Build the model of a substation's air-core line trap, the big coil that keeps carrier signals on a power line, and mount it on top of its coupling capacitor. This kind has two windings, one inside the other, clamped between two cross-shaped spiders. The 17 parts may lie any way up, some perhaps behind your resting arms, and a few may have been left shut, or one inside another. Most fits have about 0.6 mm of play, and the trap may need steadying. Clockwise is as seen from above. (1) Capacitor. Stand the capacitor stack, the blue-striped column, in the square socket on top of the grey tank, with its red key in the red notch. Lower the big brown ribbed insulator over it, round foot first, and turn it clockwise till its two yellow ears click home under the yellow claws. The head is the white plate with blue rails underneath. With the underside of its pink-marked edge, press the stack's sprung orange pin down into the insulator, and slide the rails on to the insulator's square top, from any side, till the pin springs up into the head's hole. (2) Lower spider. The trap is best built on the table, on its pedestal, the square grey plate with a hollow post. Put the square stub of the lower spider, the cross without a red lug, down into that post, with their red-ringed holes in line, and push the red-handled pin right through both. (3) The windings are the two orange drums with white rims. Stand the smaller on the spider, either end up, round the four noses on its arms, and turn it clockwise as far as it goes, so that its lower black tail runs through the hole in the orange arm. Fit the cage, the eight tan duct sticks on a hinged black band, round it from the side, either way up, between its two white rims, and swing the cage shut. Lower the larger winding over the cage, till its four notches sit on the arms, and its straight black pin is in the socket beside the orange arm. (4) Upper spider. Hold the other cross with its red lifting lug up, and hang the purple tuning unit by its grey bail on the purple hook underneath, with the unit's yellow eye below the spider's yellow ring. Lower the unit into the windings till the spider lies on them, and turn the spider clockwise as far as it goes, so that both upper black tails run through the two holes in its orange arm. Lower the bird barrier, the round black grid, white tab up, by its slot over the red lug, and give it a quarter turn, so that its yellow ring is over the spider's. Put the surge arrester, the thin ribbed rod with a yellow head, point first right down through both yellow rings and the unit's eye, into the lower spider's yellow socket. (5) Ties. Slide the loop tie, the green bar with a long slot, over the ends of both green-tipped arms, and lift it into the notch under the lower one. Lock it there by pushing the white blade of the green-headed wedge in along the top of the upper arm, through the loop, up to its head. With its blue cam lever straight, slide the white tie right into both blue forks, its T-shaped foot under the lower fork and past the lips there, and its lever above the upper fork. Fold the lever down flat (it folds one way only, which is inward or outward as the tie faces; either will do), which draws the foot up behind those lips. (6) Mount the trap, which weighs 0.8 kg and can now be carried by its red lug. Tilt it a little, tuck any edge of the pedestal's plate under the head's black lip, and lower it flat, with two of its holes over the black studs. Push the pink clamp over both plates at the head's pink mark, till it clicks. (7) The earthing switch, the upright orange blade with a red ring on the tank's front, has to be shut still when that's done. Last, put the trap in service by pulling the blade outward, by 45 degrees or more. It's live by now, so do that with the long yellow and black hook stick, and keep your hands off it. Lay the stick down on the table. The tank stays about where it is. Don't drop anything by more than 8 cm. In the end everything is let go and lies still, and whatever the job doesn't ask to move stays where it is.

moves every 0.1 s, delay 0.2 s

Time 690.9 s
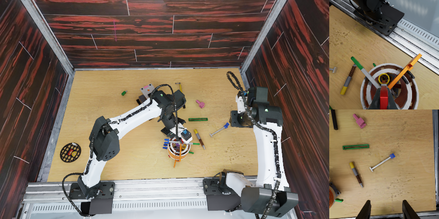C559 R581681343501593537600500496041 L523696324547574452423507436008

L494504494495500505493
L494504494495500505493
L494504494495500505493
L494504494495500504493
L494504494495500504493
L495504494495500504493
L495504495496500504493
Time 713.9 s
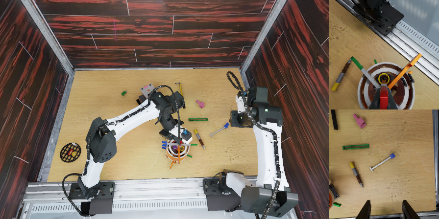C559 R581681343501593537600500496041 L521696322546575452428500430008

L501499498
L501499498
L501499498
L501499497
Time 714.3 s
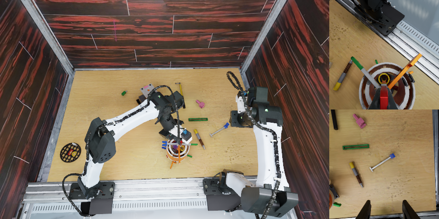C559 R581681343501593537600500496041 L521695322547575453428502430008

L501499498
R495500501498497501460 L499499498
R490501503496494503460 L498498498497498499493
R483507505492489506481 L497498498497498498493
R477512507489485509500 L497498497497497498493
R471518506488481511500 L499498498497498498493
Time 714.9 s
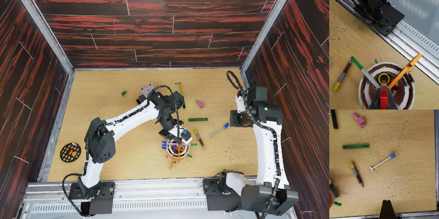C559 R581682344500594535600501497000 L521696322547575453428502430008

R469521504487480513500 L501498498497498498493
R467522502487480514500 L503498499497499499493
R466522501488480515500 L502498498497499499493
R464522500488480516500 L502498498497499499493
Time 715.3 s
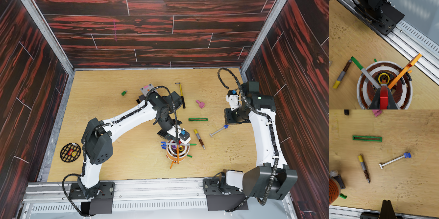C559 R574689347487597521599511511000 L520695322548575454429502429008

R463522498488480517500 L502498498497499499493
R462523495487481519500 L502498498497499499493
R462524493487482519500 L502498498497499499493
R461524490487483520500 L502498498497499499493
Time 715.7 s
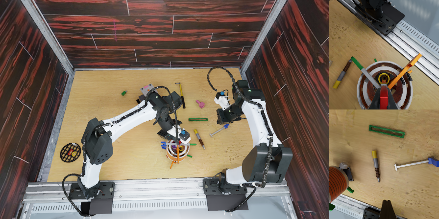C559 R566697348472596505593526526000 L520695322548575454429502429008

R460525488486483521500 L502498498497499499493
R459525486486484522500 L501499498
R459525484486485523500
R460523482487488523500
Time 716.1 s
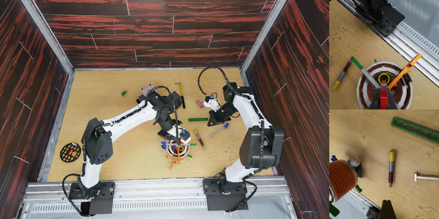C559 R556706348458590488583544535000 L520695321549574454430502429008

R464519482488490521500
R470513484490492518500
R474509485491494516500
R477506485492496514500
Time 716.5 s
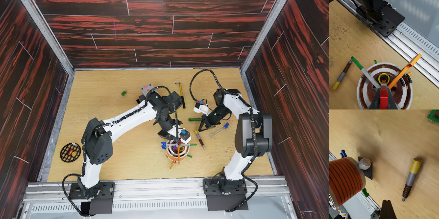C559 R547715345446579472570561537000 L520695321549573453430501428008

R480505485492497512500
R482504485492497510500
R485502487493498509500
R487502486493498508500
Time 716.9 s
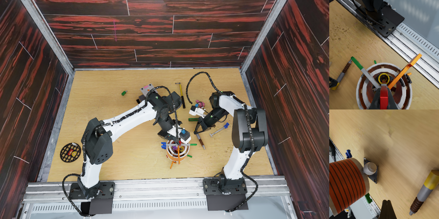C559 R542719343440573466562569538000 L520695321550573453430501428008

R487502486493498507500
R487502485493498506500
R487502485493499506500
R490500487493499506500
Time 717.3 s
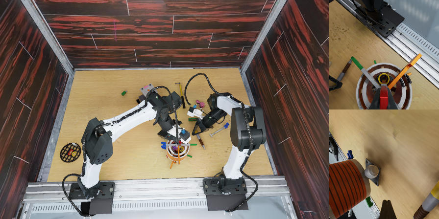C559 R540720342438570465559571538000 L520695321550573453430501428008

R492499488493500505500
R494498489494500504500
R494497489494500504500
R494496489494500504500
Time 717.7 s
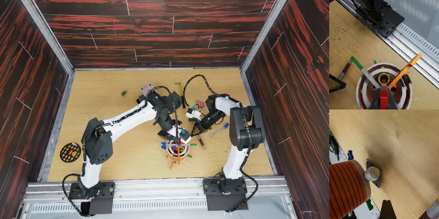C559 R538722341437569464558572538000 L520695321550573453430501428008

R494496489494500504500
R494496489494500504500
R494496488493500504500
R494496488493500504500
R494496488493500504500
R495496488493500504500
R495496488493500504500
R495496488493500504500
R494496488493499504500
R495496488493499504500
R495496488493499503500
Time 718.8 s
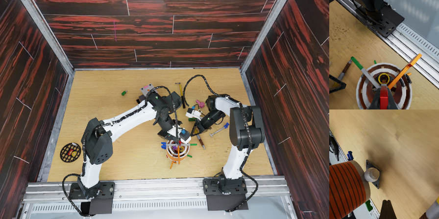C559 R538722342437569464557573538000 L520695321550573453430501428008

R496496488494500502500
R496495489494500502500
R496495489494500502500
R496495490494500502500
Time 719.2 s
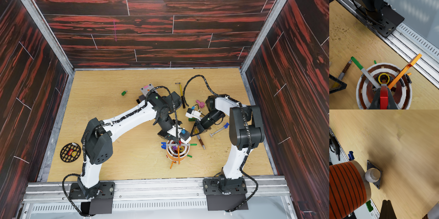C559 R538722341436568463557573538000 L520695321550573453430501428008

R496495490494500502500
R496495490494500502500
R496495490494500502500
R496495490494500502500
R497496491495500502500
R499497493496500501500
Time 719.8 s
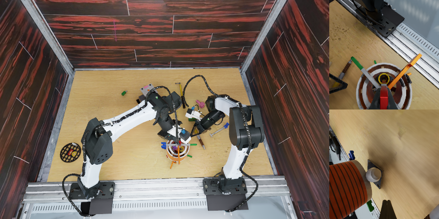C559 R537722341436567463556574537000 L520695321550573453430501428008

R500499496
R500500497
R500500498
hold
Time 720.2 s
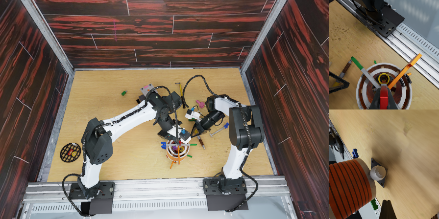C559 R537721339435565461556576534000 L520695321550573453430501428008

hold
hold
hold
hold
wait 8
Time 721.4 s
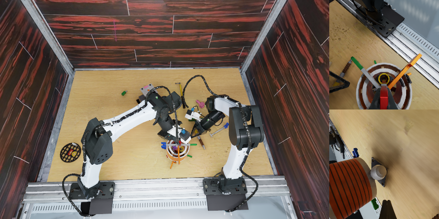C559 R537721339435565460555576534000 L520695321550573453430501428008

hold
hold
L501500499
L501499497500501500493
L501500497
L501500496
L501500497
L501500497
L501500498
L501500498
L501500498
L501500497
L501500497
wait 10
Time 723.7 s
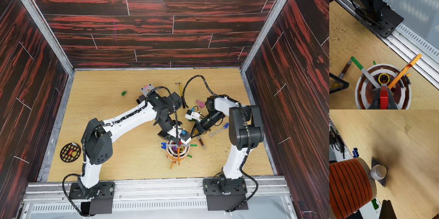C559 R537721339435565460555576534000 L520695320549573452430501429008

L500501501
L500503501
L500504501
L500504500
L500504501
L500503501
L500503501
L500503501
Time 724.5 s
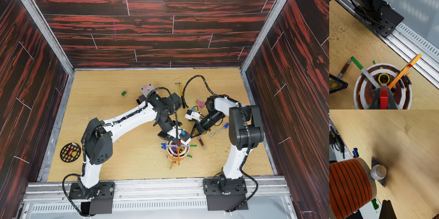C559 R537721339435565460555576534000 L520696320549573452430501429008

L500502501
hold
hold
hold
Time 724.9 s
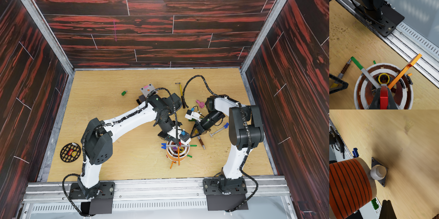C559 R537721339435565460555576534000 L520697321550573453430501429008

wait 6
L500500500501500501493
L499502500
L499504501
L498505501501500502493
L498507501501500503493
L498507501501500503493
L498507501
L498507501501500503493
L498507501
L498507501
L498506501
L498506501
L498506500
L498506500
L498506500
L498506500
L498506500
L498505500
L499504500
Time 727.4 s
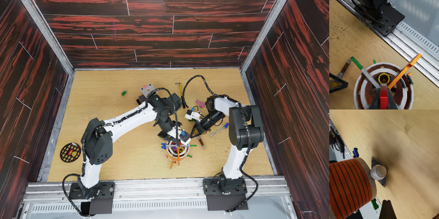C559 R537721339435565460555576534000 L520697321549573453430501429008

L499504501
L499504501
L499504501
L499504501
L499504501
L499504501
L499504501
L499504501
L499503500
L499503501
L499503501
R498502498 L499503501
R496503496 L499503501
R495504495 L499503501
R494504498 L499503501
R494504500502502500500 L499503501
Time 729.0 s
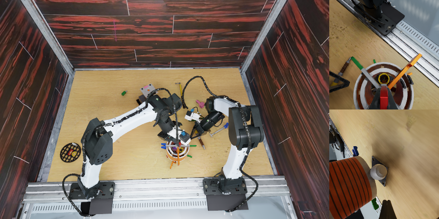C559 R536721337436564458555577533000 L520698321549574453430501429008

R494504501503503500500 L499503501
R493504501504503500500 L499503501
R493502503504502501500 L499503501
R493501505505502501500 L499503501
